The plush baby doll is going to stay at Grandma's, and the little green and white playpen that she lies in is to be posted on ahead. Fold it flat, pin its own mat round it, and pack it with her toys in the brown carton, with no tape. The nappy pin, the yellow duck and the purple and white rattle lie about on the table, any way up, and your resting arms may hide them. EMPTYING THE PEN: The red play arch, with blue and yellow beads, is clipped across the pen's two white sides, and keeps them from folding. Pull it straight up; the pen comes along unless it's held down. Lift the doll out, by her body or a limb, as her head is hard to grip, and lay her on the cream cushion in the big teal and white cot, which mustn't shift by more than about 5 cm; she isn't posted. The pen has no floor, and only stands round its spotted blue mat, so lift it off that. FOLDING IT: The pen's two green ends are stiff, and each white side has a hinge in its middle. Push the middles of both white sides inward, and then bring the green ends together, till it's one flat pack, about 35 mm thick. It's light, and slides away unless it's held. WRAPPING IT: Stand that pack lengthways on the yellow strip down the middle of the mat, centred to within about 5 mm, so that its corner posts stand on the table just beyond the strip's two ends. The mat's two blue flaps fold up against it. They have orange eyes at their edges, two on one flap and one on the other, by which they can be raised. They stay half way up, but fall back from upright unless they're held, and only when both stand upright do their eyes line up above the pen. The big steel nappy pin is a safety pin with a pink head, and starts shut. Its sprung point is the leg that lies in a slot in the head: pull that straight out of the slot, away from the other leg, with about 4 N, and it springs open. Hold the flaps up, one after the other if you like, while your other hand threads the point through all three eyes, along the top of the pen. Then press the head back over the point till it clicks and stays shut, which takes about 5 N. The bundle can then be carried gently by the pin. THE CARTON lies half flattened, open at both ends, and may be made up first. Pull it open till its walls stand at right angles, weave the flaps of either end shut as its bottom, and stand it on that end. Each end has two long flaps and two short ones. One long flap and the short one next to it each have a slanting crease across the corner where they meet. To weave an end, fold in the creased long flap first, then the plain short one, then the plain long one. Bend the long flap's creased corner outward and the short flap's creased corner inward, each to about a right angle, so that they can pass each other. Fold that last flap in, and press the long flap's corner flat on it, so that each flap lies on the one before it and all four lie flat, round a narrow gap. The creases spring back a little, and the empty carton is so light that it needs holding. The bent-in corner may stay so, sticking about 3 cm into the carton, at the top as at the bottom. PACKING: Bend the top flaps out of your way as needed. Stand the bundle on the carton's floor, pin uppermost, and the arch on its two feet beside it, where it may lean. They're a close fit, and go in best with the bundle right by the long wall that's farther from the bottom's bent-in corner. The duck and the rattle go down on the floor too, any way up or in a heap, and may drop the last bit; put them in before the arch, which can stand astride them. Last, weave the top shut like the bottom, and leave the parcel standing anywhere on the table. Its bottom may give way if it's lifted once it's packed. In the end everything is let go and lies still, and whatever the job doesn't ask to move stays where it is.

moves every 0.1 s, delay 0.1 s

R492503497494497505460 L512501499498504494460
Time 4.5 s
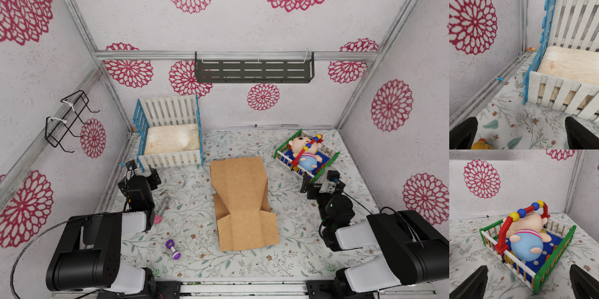C550 R592666363509509599600499491092 L415670366455528585588502547092

R485507494488495509460 L524501498497507487460
R478508491484493513460 L533500497496510482477
R474511491481491515460 L539498499497512478500
R473520491477491516460 L541501499496513477500
R472525489474490517475 L541505498494513476500
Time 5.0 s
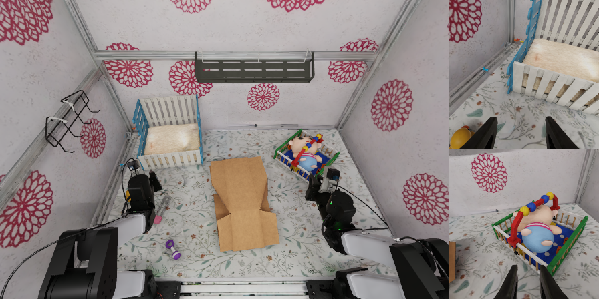C550 R587666360501520598600509497016 L423670365467536587592489539051

R471526487474490517493 L543505497494513476500
R471522487475490517500 L543502498494513475500
R471519486476490517500 L543500498495513475500
R471516486477490518500 L543498498495513475500
R470513485478491518500 L544497497495513476500
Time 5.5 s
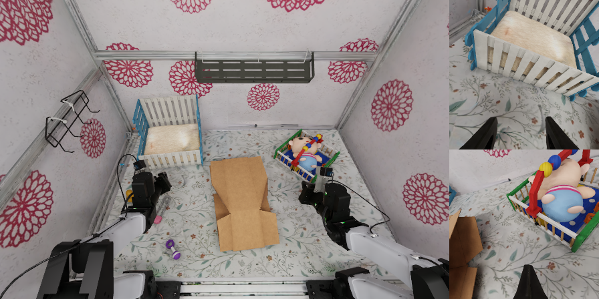C550 R578674356485546587596528502000 L437673364492549587590466527051

R469511485478490518500 L545496497496513476500
R468509486479490518500 L545494498496513476500
R469509486479490518500 L544493498497513475500
R469511485478490518500 L544492499497513475500
R469510485478490518500 L544494499496513475500
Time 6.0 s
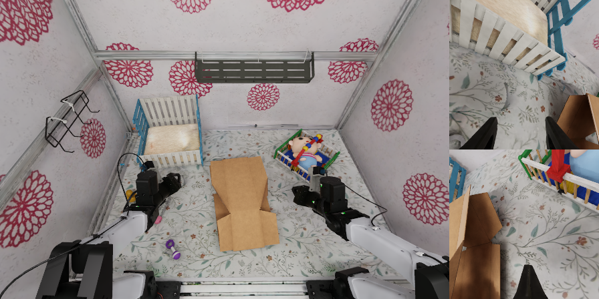C550 R568678352466561571588547502000 L452674362519553583581443517051

R469508485478490518500 L545494499496514475500
R469506486479490518500 L545491500497514475500
R469505485479490518500 L545487502499513475500
R469505485479490518500 L546485502500513475500
R477501489485493514500 L534484504502510481500
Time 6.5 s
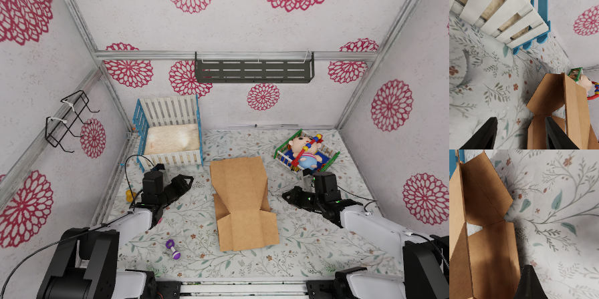C550 R559683347446569549577563495000 L467678360546551573564424514051

R479500490487493513500 L530484504502509482500
R480498490488493513500 L527484504502508484500
R479499492488493512500 L528486503502509484500
R484497494491495510500 L522486503503507488500
R486496495492495508500 L519485503504506489500
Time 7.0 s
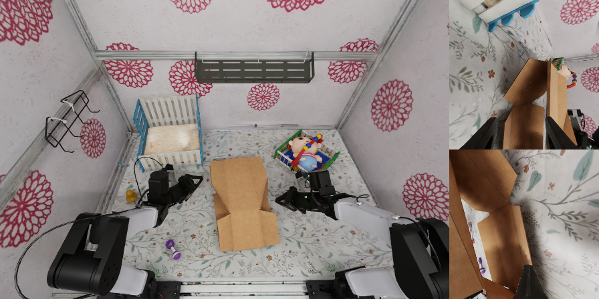C550 R553686344434568533569572488000 L477677360561544566549414512051

R486496495493495508500 L518485503504505490500
R487497496493495507500 L518488502503506491500
R487498495494496507500 L516490501502505491500
R488497495494496507500 L515490501502505492500
R487496496494496507500 L515490502502505492500
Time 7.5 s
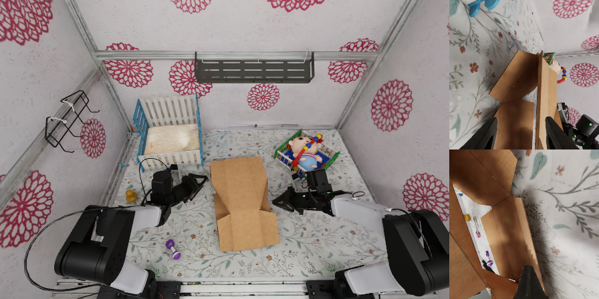C550 R550687342429566525564575484000 L482676360568538563541409510051

R488496497494496507500 L515490501502505492500
R490496498496496505500 L512490502503504494500
R492495498497497504500 L508489503504503496500
R493495498498497503500 L506489503504502497500
R494495498499498503500 L505491503504502498500
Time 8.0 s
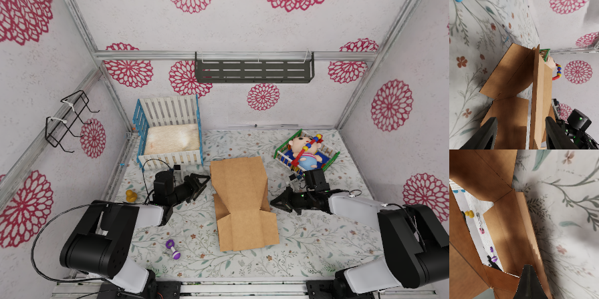C550 R548687342426564521561577482000 L484676360571534561536407510051

R495496498499498502500 L505492502503502498500
R495496499499498502500 L505492502503502498500
R495496499499498502500 L505493502503502498500
R495496499499498502500 L505493502503502498500
R495496499499498502500 L504493502503502498500
R495496499499498502500 L504493502503502498500
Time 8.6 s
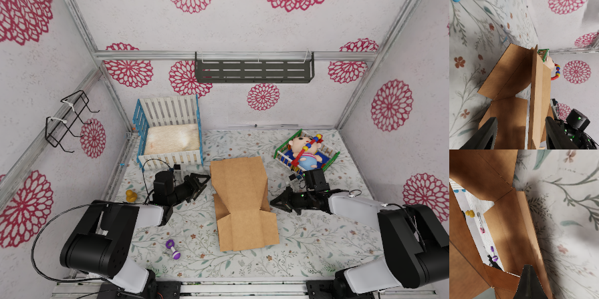C550 R548687342426564521561577482000 L485676360572534561535407510051

R495496499499498502500 L504493502503502499500
R496497499 L504493502503502499500
R497498499 L504494502503502499500
R499499499 L504493502503502499500
L504493502503502499500
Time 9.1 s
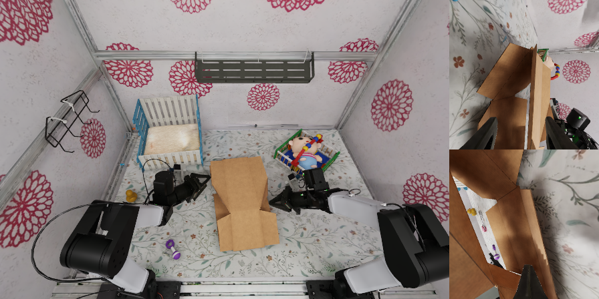C550 R547686342424562520560578483000 L485676360572533561535407510051

L504494502503502499500
L504493502503502499500
L504493502503502499500
L504494502503502499500
L504494502503502499500
L504494502503502499500
L504493503503502499500
L504493502503502499500
L503494503503501499500
L503495502503501499500
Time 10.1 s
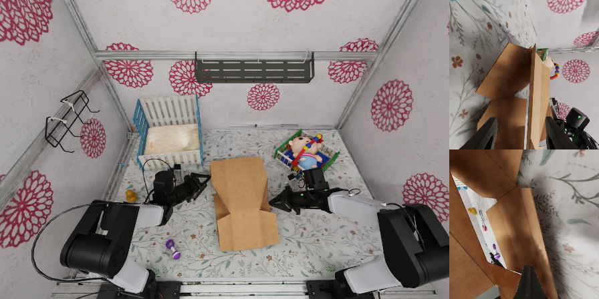C550 R546686341424562519560578482000 L485675360572533560535407509051

L503495502503501499500
L503495502
L503496501
L503496501
R490506503 L510498507
R480511505 L518500512
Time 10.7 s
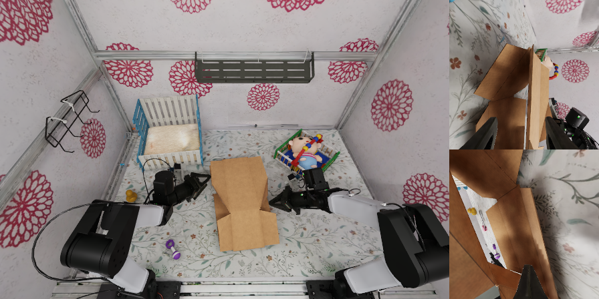C550 R546686341424562519560578482000 L485675360573532561535407508051

R482510505 L516499512
R483509509 L515498514
R486507513504503499500 L512496515503498499500
R485509513503503499500 L513497516503498499500
R489507511503503499500 L510496512503498499500
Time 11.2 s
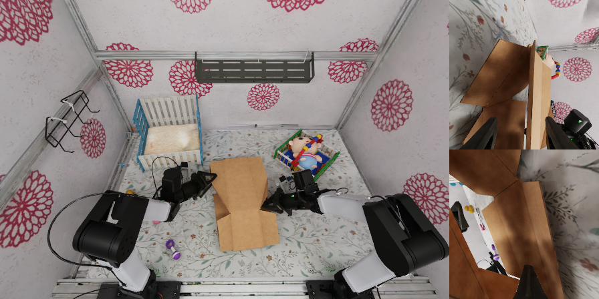C550 R539690341423562515560578482000 L491677363574533559535407508051

R492504512504503499500 L507496511503498500500
R493503512504503499500 L506495510503498500500
R492504511503503499500 L507496511503498499500
R492505509503503499500 L507498510
R493504509503503499500 L507498509
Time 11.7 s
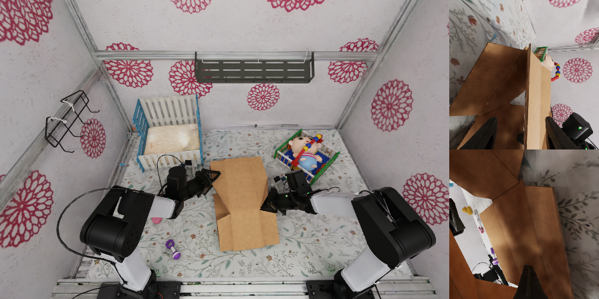C550 R535693343423562515560578482000 L495677366574532559535407508051

R493504509503503499500 L507497509
R494504509503503499500 L507495509
R496503508503503499500 L505495508
R498501508503503499500 L503496507
R500499507503502499500 L501496506
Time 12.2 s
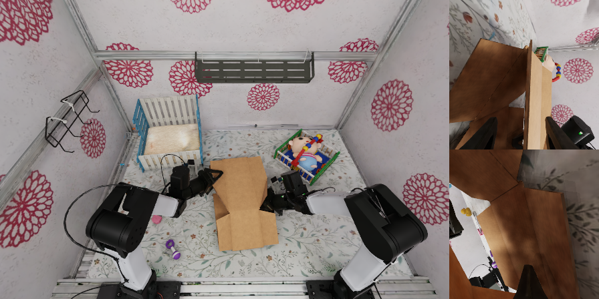C550 R532695343423562516560578482000 L497678367574532559534406508051

R500500507503502499500 L501496505
R500500506503502499500 L501496505
R501500506503502499500 L501495505
R501500505502502499500 L501495505
R501501505502502499500 L501495505
R501500505502502499500 L501496504
R501500505502502499500 L501496504
R501500505502502499500 L501496504
R501500505502502499500 L501497503
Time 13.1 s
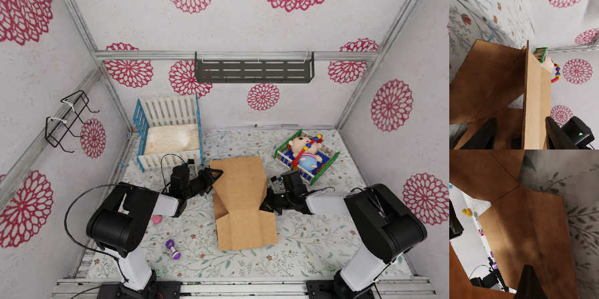C550 R532695344423562516560578482000 L497678367574532559534406507051

R501500505502502499500 L501497503
R501500505502502499500 L501498503
R500500504 L501498503
R500500503 L501497503
L501497503
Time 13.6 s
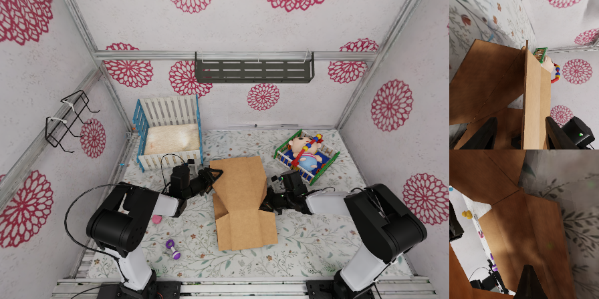C550 R532695345424563518560578482000 L497678367574532560534406507051

L501497503
L501497503
L501498502
L501498502
L501499502
hold
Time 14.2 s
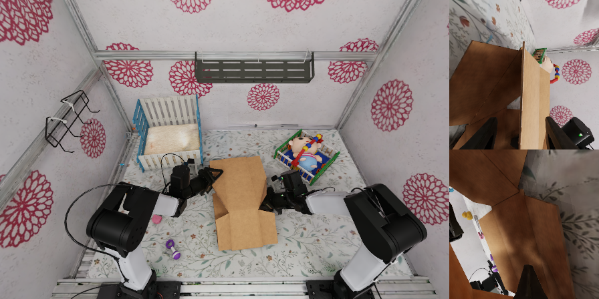C550 R532695345424563519560578482000 L497677368574531560534406507051

hold
L501498501
L501498501501500500460
L501498501500500500460
L500498501500500500468
L500499501500500500488
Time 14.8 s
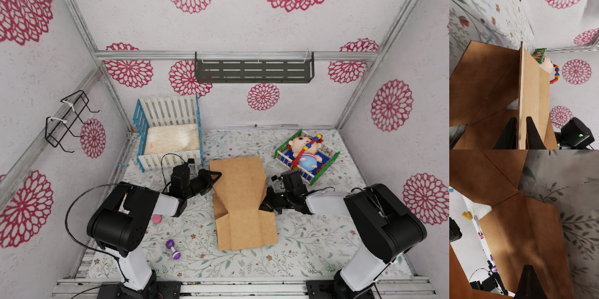C550 R532695345424563519560578482000 L497677368574531560534406507007

hold
hold
R498500505 L498499506
R495500511 L495499511
R493500516 L493498516
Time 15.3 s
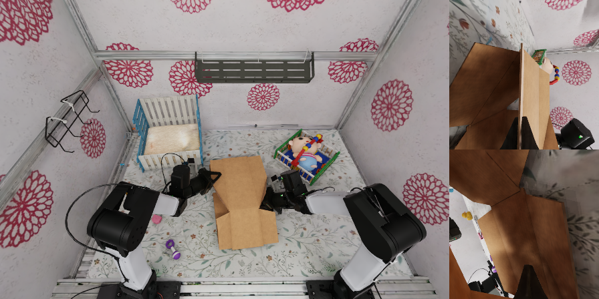C550 R532695346424563519560578482000 L497677369573531561534406507002

R493500516 L493499515
R496500510 L496499510
R499505503 L499500504
R500508498
R501510497 L501500498
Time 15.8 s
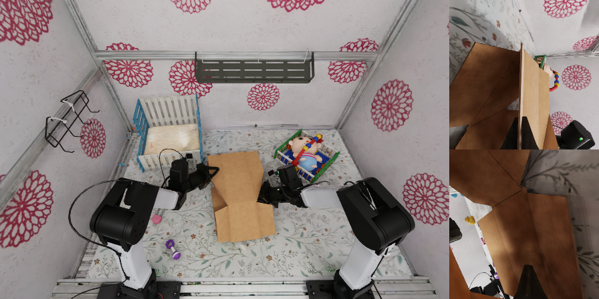C550 R529695351424562520560578483000 L495677374572531562534406507002

R501510498 L501500498
R500510498 L501500498
R500510498 L501501497
R501508497 L501501497
R501506497 L501501497
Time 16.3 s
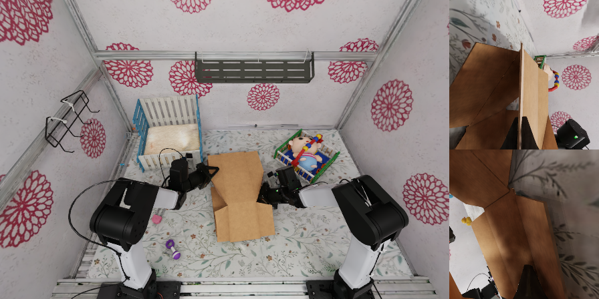C550 R529698352424563519560578482000 L495676375572531562535406506002

R501505496 L501501497
R502505496 L501501497
R502505495 L501501497
R502504495 L502501497
R502505495 L502501497
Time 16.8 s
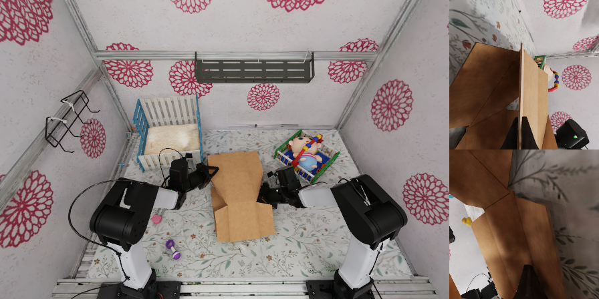C550 R529698352424562520560578483000 L494676375572531562534406506002

R502505495 L502501497
R502505495 L502501497
R502505495 L502501497
R502505495 L502501497
R502504495 L502501497
R502504496 L501501498
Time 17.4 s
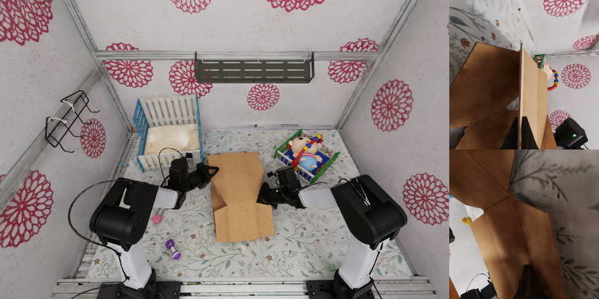C550 R529698352424562520560578483000 L495676375573531561534406506002

R502504496
R502504496
R502504496
R502504496
R502504496
R502504496
R502504497
R502503497
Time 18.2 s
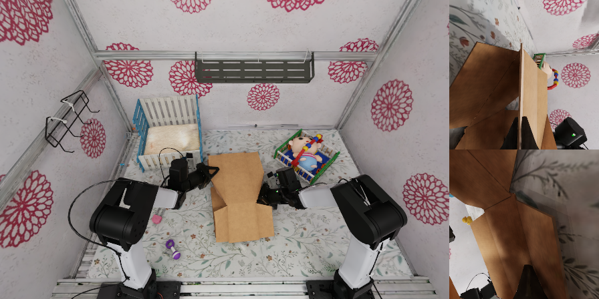C550 R529698352424561520559579484000 L495676374574531560534406506002

R502503497
R502503497
R502503497
R502503497
R502503497 L500494492
R502503497 L501487485500501500498
R502503497 L501481477
R502503499 L502477472
R502503500 L504478470
R502503501 L503482471
R502502501 L503486470
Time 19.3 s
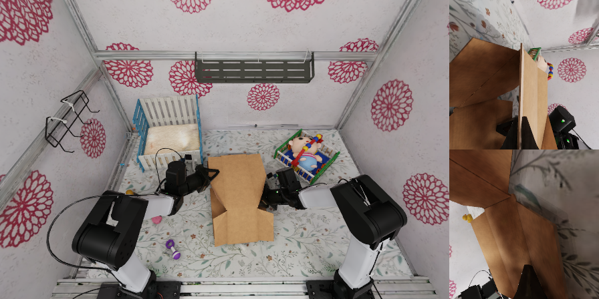C550 R529698350423561518559579483000 L495669366575530559534406505002

R502503501 L503488469
R503503501 L503491468
R503502501 L504493468
R503503501 L504496468
R502503501 L504498467
